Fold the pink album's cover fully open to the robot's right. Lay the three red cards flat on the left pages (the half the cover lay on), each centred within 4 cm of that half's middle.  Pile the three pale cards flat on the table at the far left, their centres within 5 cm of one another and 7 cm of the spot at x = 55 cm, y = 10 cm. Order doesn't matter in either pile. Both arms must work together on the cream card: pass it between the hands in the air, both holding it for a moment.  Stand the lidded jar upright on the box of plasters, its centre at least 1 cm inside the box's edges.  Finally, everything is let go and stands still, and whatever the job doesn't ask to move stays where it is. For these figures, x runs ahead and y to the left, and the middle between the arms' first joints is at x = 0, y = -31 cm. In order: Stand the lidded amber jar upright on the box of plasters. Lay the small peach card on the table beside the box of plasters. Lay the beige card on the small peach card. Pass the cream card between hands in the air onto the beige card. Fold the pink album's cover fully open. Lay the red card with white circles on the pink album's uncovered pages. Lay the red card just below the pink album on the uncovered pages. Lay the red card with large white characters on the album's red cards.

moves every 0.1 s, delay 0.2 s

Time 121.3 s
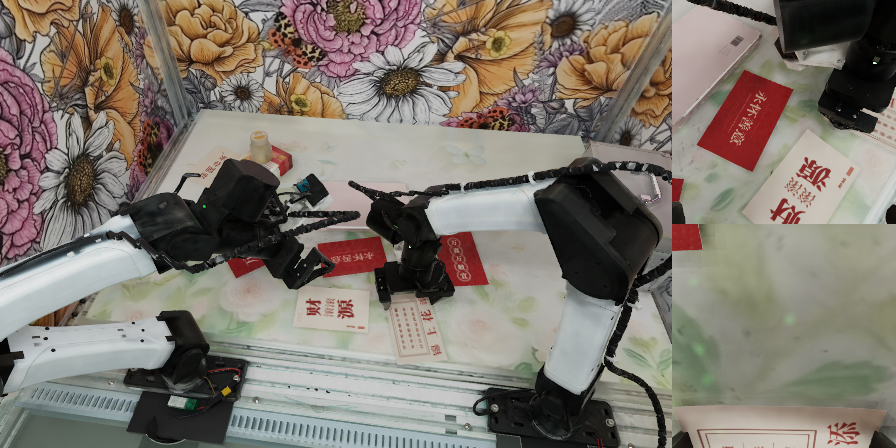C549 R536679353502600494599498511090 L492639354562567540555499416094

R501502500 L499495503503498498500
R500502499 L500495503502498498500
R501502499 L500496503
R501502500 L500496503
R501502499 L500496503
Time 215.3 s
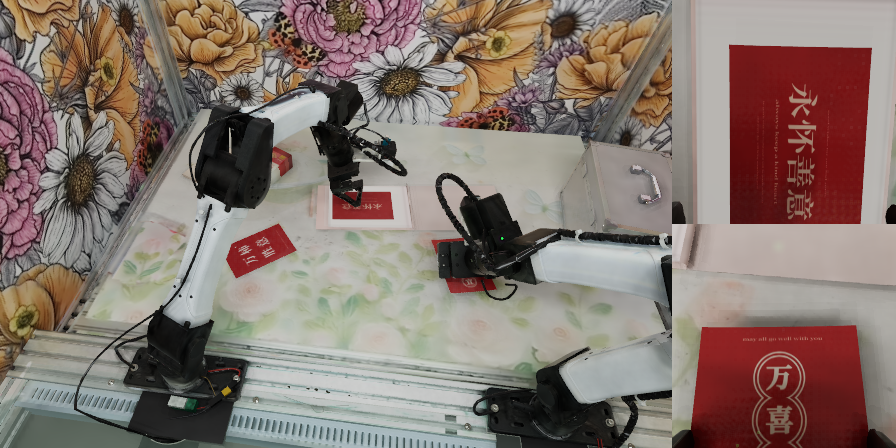C549 R560666377494581558599499513089 L506668418533595500505498400094

R450467548498460495500 L435465473503482500500
R448472549500458497500 L438475472504482500500
R447476550503456500500 L442489469504482500500
R446479550505455503500 L444496468505482500500
R446485549508455506500 L449504467506482501500
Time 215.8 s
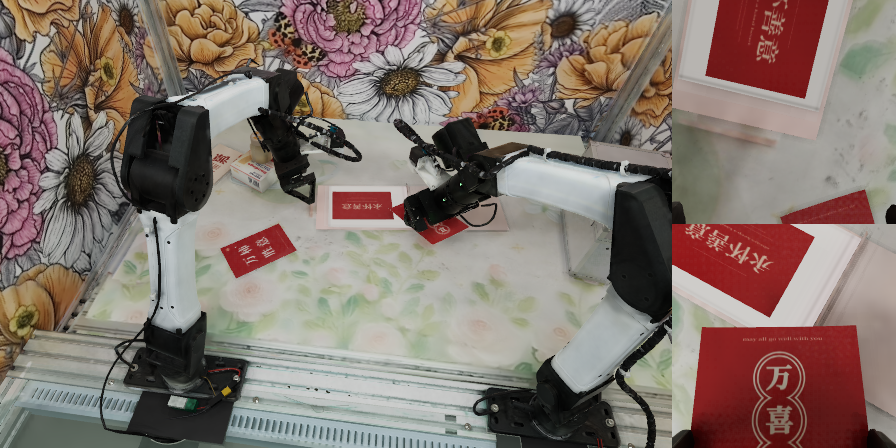C549 R542656394474588539583500556089 L479657405532595504527495404094

R447490548509455508500 L453509467507483501500
R450498544511456511500 L463516473507485501500
R453502543513457513500 L469521479507487502500
R460510536514461514500 L481524491507491502500
R464515532515464515500 L488525499507494502500
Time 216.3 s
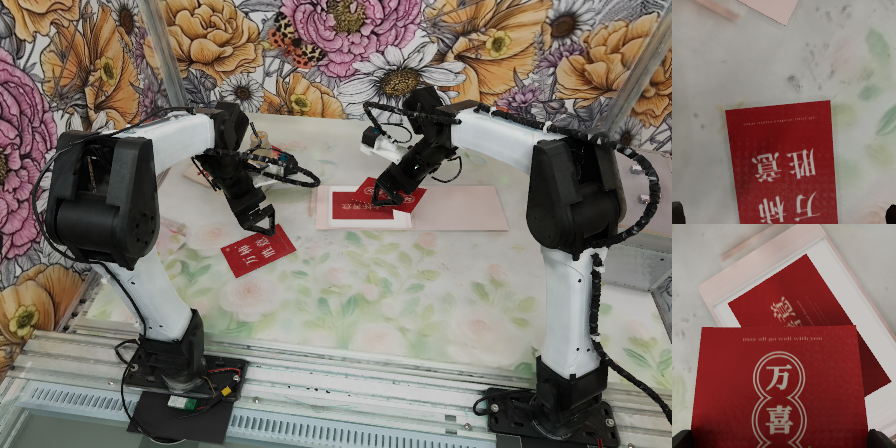C549 R524659410450585516545509589089 L461664387531595509546494411094

R474518523514474512500 L494519507508496502500
R482519518514482510500 L495514510508497502500
R489512516513490507500 L496506512507497502500
R491507518514494506500 L496501511506497502500
R492503521513496505500 L496500508505497503500
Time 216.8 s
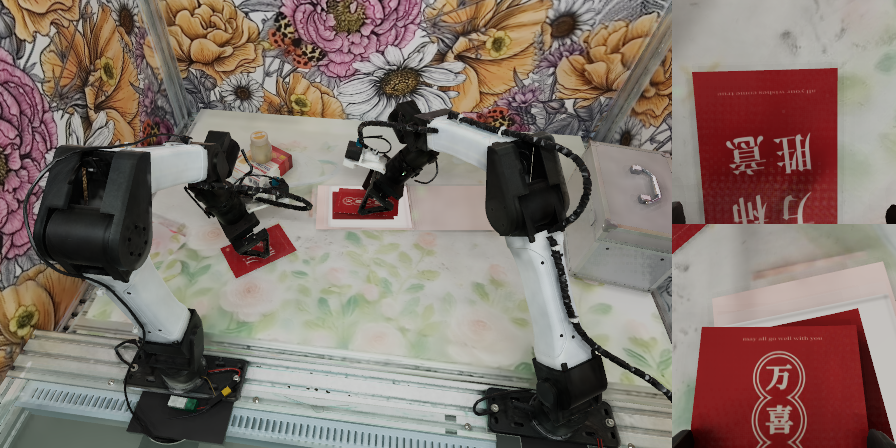C549 R516670413439579501517512598089 L459672385530594512549496413094

R493500520513497505500 L496500505503497503500
R493497521512497504500 L496501504503498503500
R494495520512498504500 L496501503502498503500
R494494520512498504500 L496500503502498503500
R494494520511498504500 L496501503502498503500
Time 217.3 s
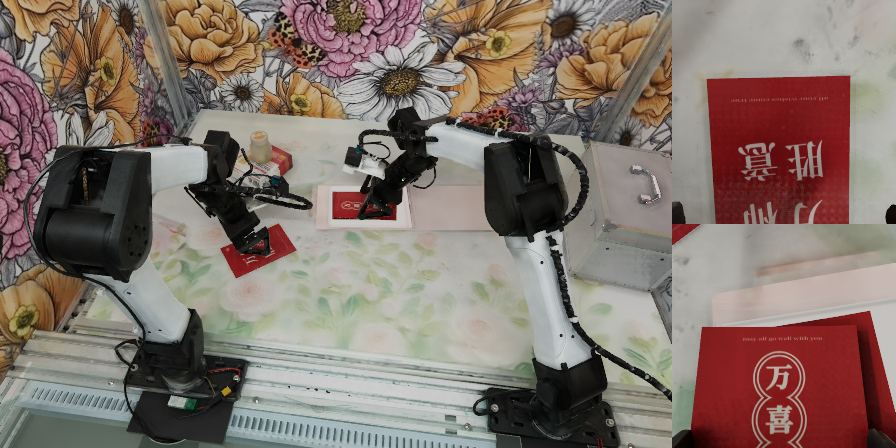C549 R516672413438578501515510598089 L459672386530594514549497413094

R494495520511498504500 L496501503502498503500
R494495520511498504500 L496501503502498503500
R495495520511499504500 L496500503502498503500
R495495520511499503500 L496501503502498503500
R495495520511499503500 L497500502502498502500
R495495519511499503500 L497500502
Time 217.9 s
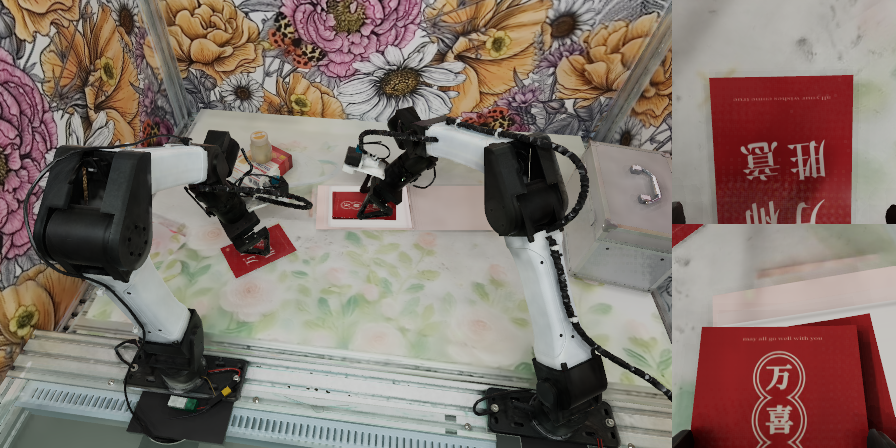C549 R516672413437578501514510599089 L458672386530594515550498413094

R495495520511499503500 L498500501
R495495519511499503500 L498500501
R495495519511499503500 L498500501
R495495519511499503500 L498500502
R495495519511499503500 L498500502
R495495519511499503500 L498499502
R496496518510499503500 L498499501
R497497515508499502500 L499499501
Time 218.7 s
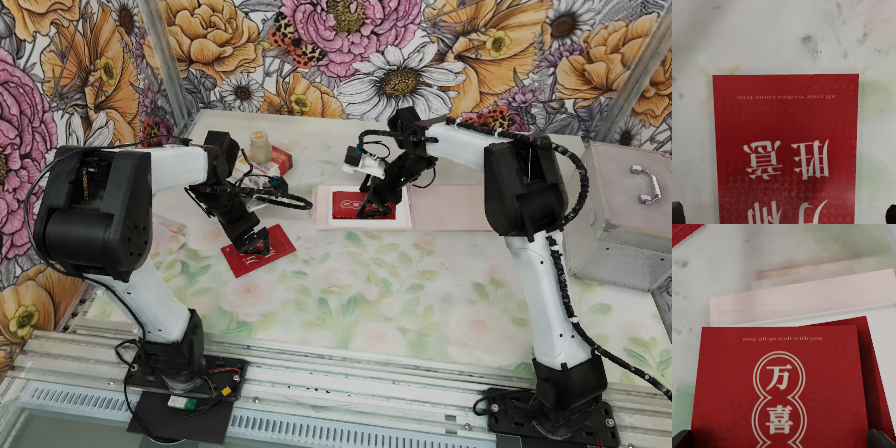C549 R515672414437577503514508599089 L458673387529594515551499414094

R498498512506499502500 L499499501
R498498510505500501500 L499499501
R498498509505500501500 L499499501
R498498509504500501500 L499499501
R498498508504500501500 L499498501
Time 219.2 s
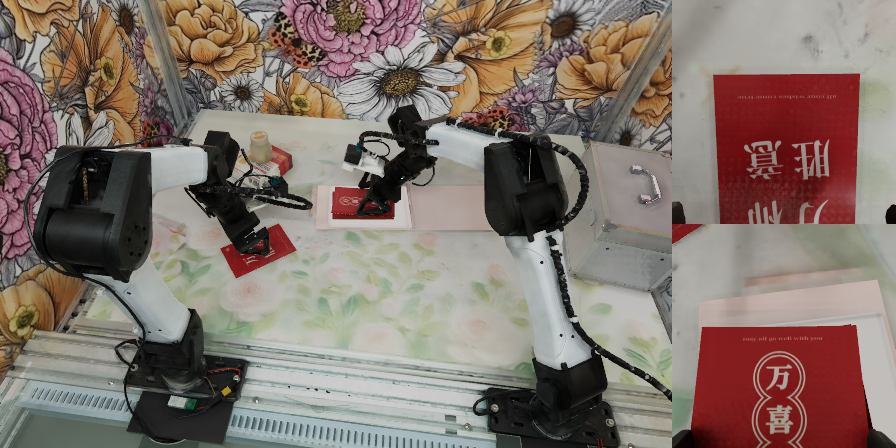C549 R515672416436576505513504599089 L458673387529595515551499414094

R498498508504500501500 L499498501
R498498508504500501500 L500498501
R498498508504500501500 L500498501
R498501508504500501500 L501503501
R498503508504500501500 L501509501502500500500
R498506507503500501500 L501515500503499500500
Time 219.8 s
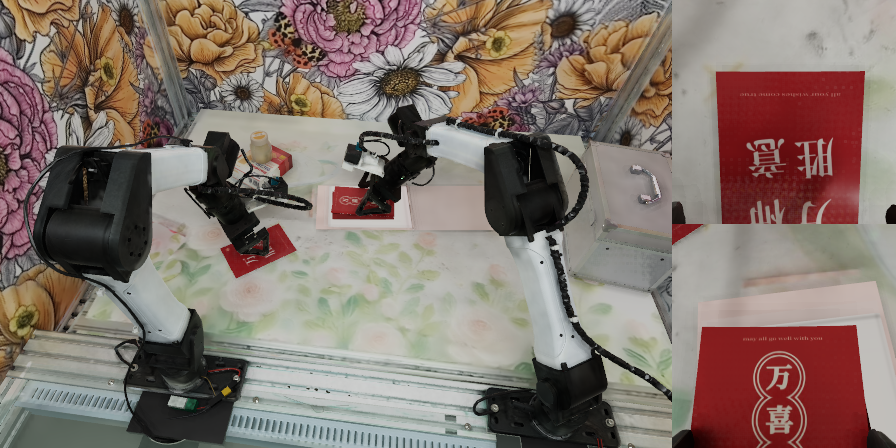C549 R515671416435576506513504599089 L458673387528595516551499414094

R499510505 L501518501503499500500
R499511504 L502515503504499500500
R499511504 L503511505504499499500
R499507505502500501514 L503507505503500499500
R499504505503500501507 L502504505
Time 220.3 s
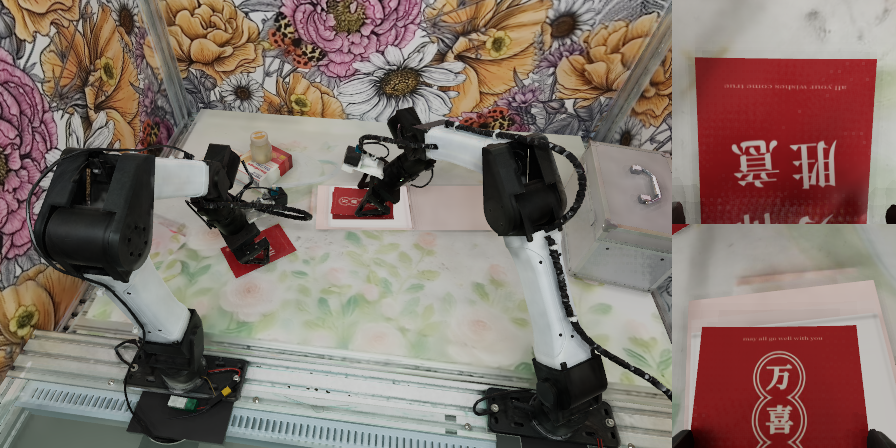C549 R515674417435576506513503599089 L457679385528594519553501415094

R499493505502500501505 L502502504
R499483505 L502502502
R503469505502501500500 L501503501
R508456505502503500500 L501503500
R510457504502503500500 L501503500
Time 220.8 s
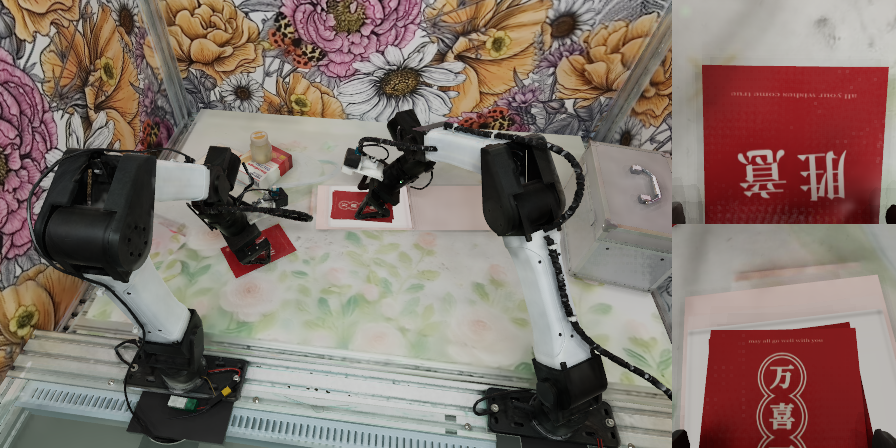C549 R515673417435576506513503599095 L458679387528594521553503415094

R519453500502506499500 L502503500
R527447498503508498500 L502503500
R533443496504511497500 L501503500
R529453496503510497500 L501503500
R531463493502511496500 L501503500
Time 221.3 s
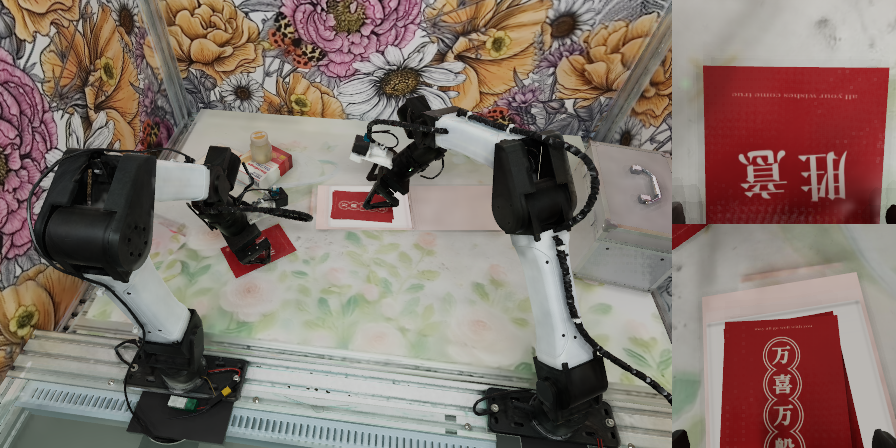C549 R522663416437577508519505598095 L458679387528594521553503415094

R533472489500512495500 L501503500
R539474485499513494500 L502503500
R533472490501512495500 L502503500
R533470490502512496500 L501502500
R534473485502513495500
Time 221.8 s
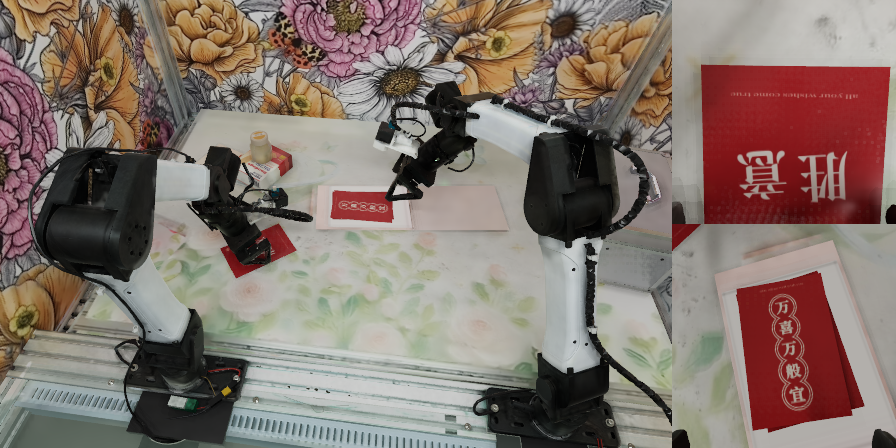C549 R534654412442580514531506595095 L458680387528594520553503415094

R539476480501514495500
R533477485502512495500
R532478485502512495500
R533482482502513495500
R537485475500515495500
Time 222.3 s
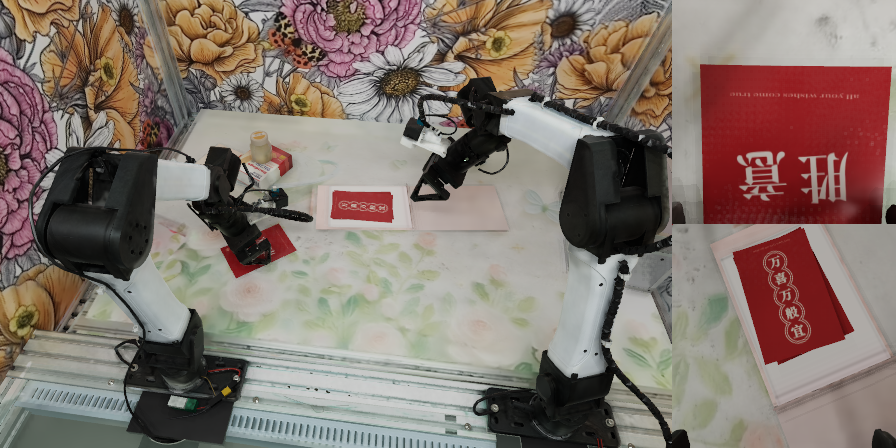C549 R546649405448583520544506590095 L458680387528594520553503415094

R532484482501513495500
R530484482503513495500
R531488479502513495500
R535493472501515494500
R530489481502513495500
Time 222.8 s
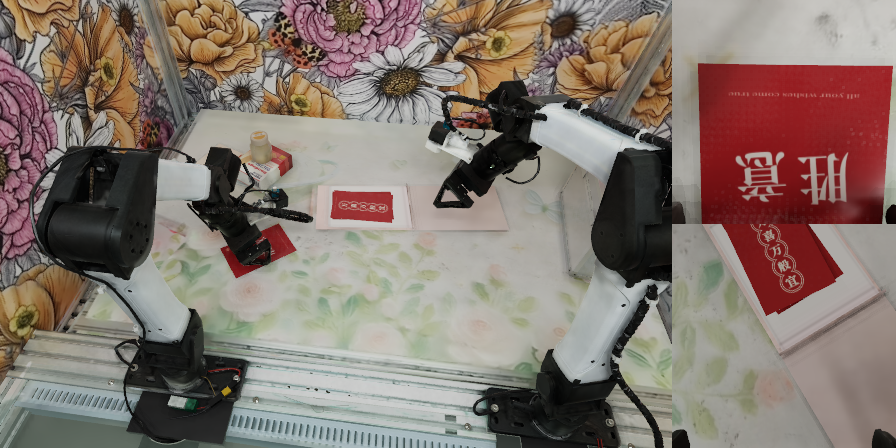C549 R558647394455586523556507583095 L458680387528594520553503415094

R528491480502513495500
R528495477502513495500
R532500469501515494500
R524496479502512495500
R523495482503512495500
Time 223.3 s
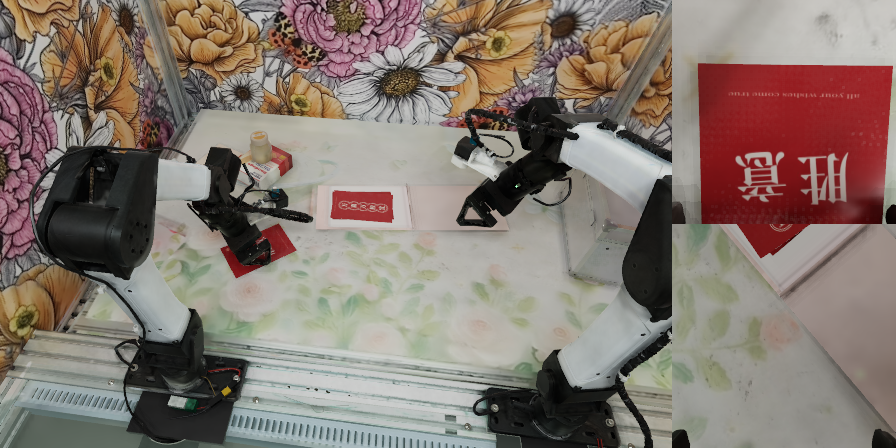C549 R569648383463589527568507573095 L458680387528594520553502415094

R521498483503511495500
R523502479501512495500
R517498487503510496500
R514497491503508496500
R513499491503508496500
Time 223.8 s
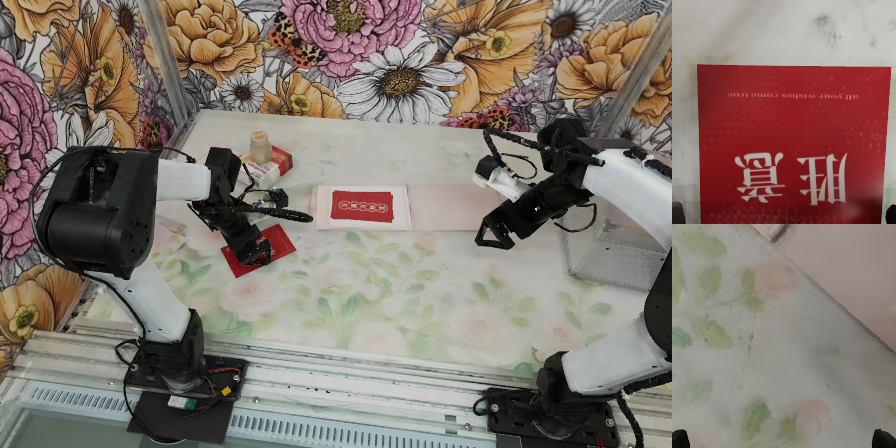C549 R576650374469590530576505564095 L458680387528594520553502415094

R513499492503507496500
R513497494503507496500
R511495497504506496500
R510497497503506497500
R510498495503506497500
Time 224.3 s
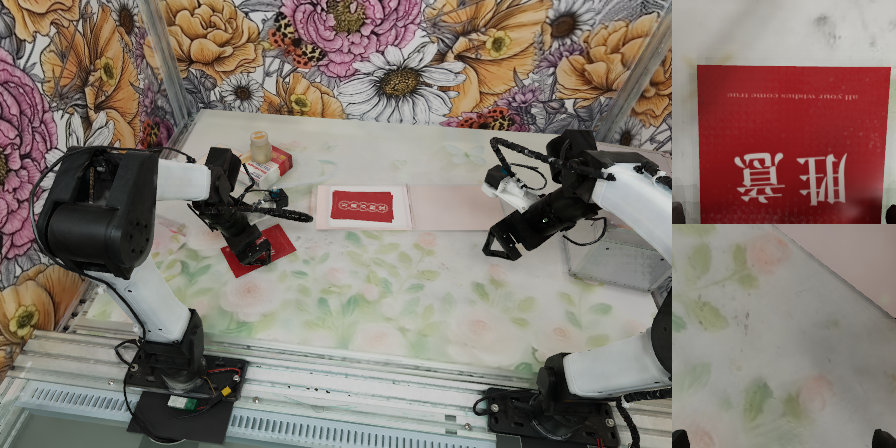C549 R578651369473591530580504560095 L458680387528594520553502415094

R510497496503506497500
R509496497504505497500
R508495500504504497500
R506495501504503497500
R506495503504503497500
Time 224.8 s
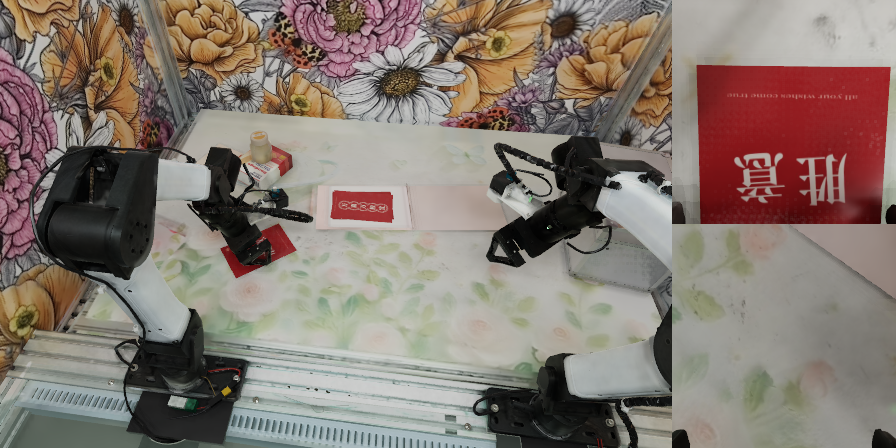C549 R580652367474592530582504557095 L458680387528594520553502415094

R505495503504503497500
R505494503504503497500
R505494504504503497500
R505493504504502497500
R505493504504502498500
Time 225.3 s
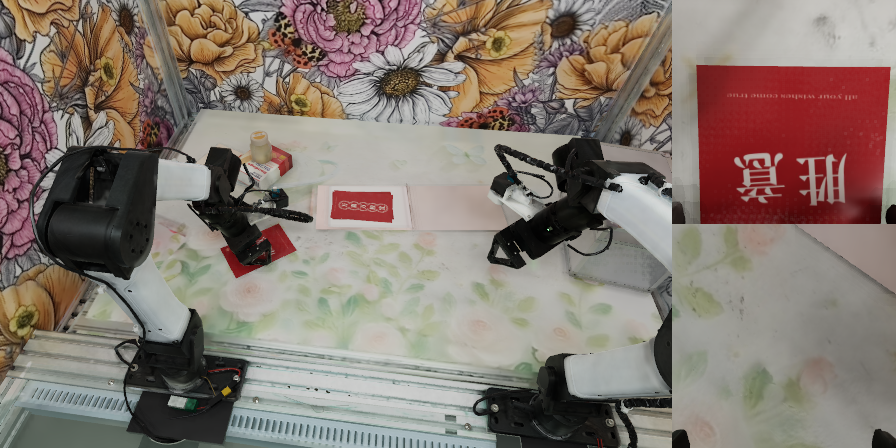C549 R580653366475592530582504557095 L458680387528594520553502415094

R504493504504502498500
R504493504504502498500
R504494504504502498500
R504493504504502498500
R504493504504502498500
R504493504504502498500
R504494504504502498500
R504494504504502498500
R504494504504502498500
R504494504504502498500
R504495504504502498500
R504495504504502498500
R504495504503502498500
R504496503503502498500
R504496503503502498500
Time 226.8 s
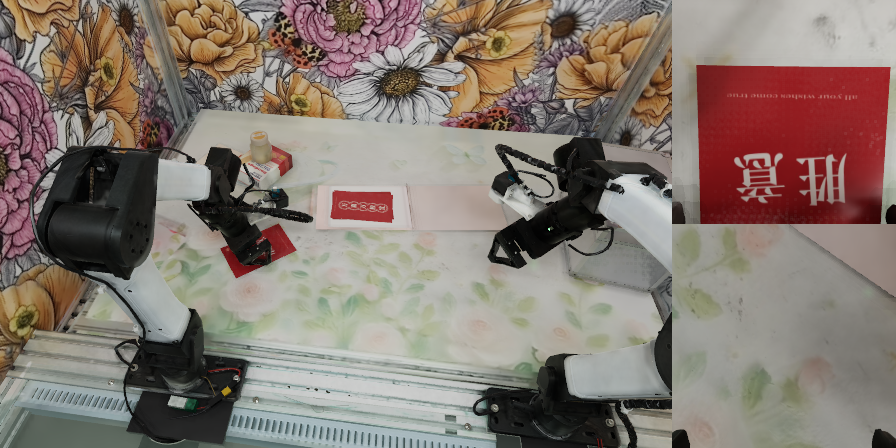C549 R580652366475592531582503556095 L458680387528594520553502415094

R504496503503502498500
R504496503503502498500
R504496503503502498500 L500502499499500501500
R503496503503502498500 L500504498498500501500
R502498502 L500507497497500501500
L499508497496499501500
L498508496496499501500
L498508496497499501500
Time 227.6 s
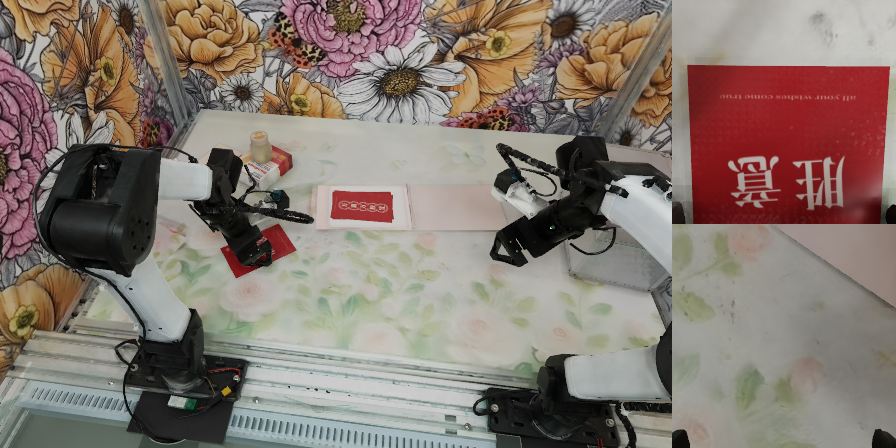C549 R581651367478591534584500555095 L458682386528594518552500415094

L498509495496499501500
L498511494495499501500
L498513492494499501500
L497516489493499501500
L500500500500500500500
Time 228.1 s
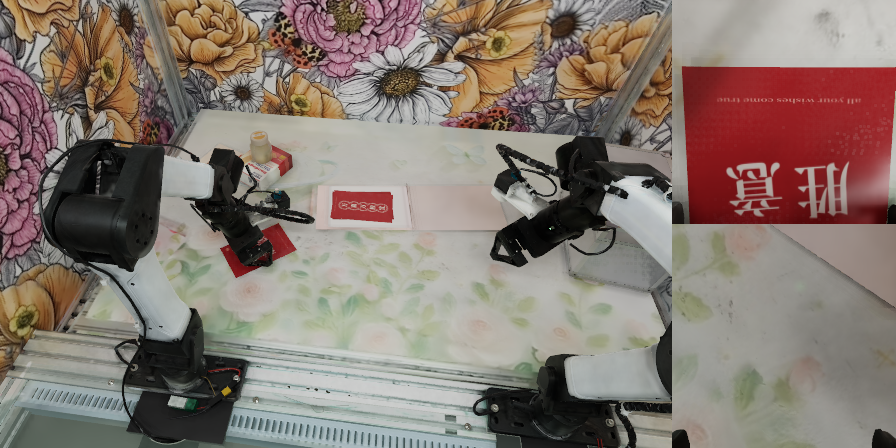C549 R582651367478591534584500555095 L458682387528594517552500415094

L500500500
hold
hold
L500501499499500500489
L500502499499500500489
L499502498499500500494
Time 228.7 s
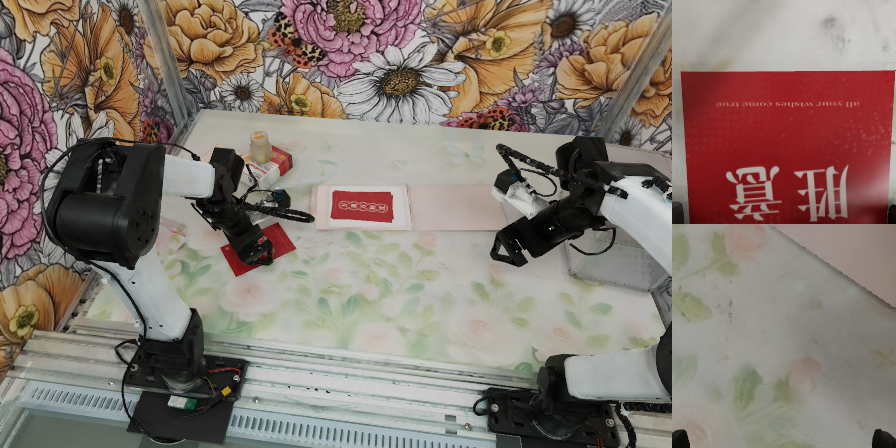C549 R582651367478591534584500555095 L458682388528594518552500415090

L499503498499500500495
L499503498499500500495
L499503498499500500495
L500502498499500500505
L500503498
L499502498
L499502498
L499502498
L500502498
L500502498
L500502498
L499502498
L499502498
L500502498
L500502498
L500502498
L499502498
L500502498
L500502498
L500502498
L499502498
L499502498
L500502498
L500502498
L500502498
L500502498
L500493499
L500484500
L503465504
L506449508500502500500
L517440519501506500500
L527438525500509500500
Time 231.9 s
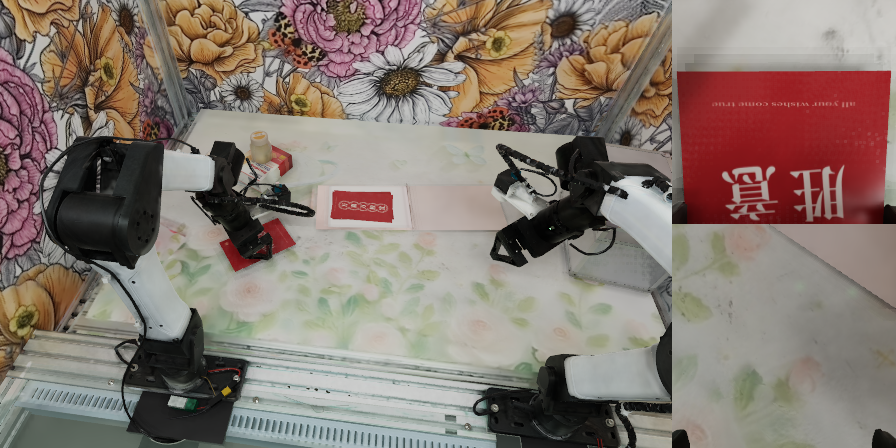C549 R582651367478591534584500555095 L459676391528595517552500414089

L539450529498513500500
L544466529495514501500
L550483525493516502500
L555488524493516502500
L560494521495517502500
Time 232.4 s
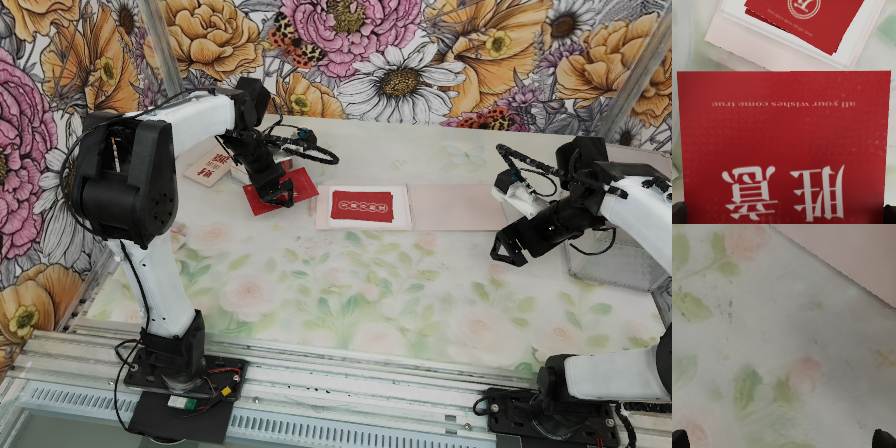C549 R582651367478591534584500555095 L476656409532593516536504407089

L563499518496517502500
L562510509496517502500
L562517504496517502500
L553525498496514502500
L545530496497512502500
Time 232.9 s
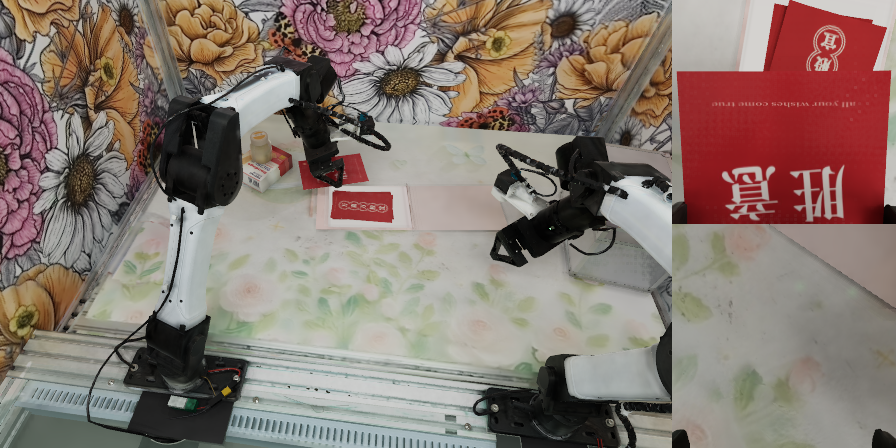C549 R582651367478591534584500555095 L504657420534594507513503401089

L526532493497508502500
L513532495498504501500
L503524498
L499521501
L499512502
